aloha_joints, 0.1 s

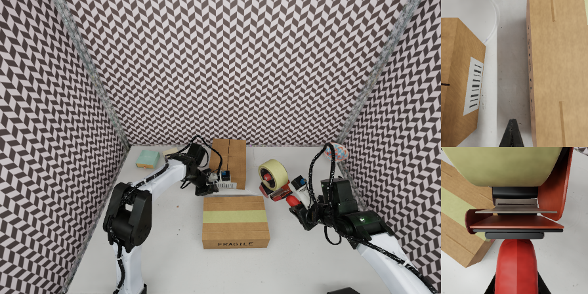R joints 12 57 52 -45 -14 -17, 264 -204 202, 55 37 -75, 56 -83 1, 27. L joints -21 115 91 -47 28 66, 391 69 106, 8 -55 -83, -100 -1 -9, 0. Camera -91 28 856, 70 3 -72, 2 -100 -1
[-0.373, 2.000, 1.585, -0.828, 0.495, 1.145, 0.00, 0.213, 0.988, 0.909, -0.782, -0.247, -0.299, 0.28]

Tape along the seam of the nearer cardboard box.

[-0.289, 2.156, 1.651, -0.852, 0.727, 1.336, 0.01, 0.510, 0.963, 0.870, -0.641, 0.257, 0.211, 0.00]
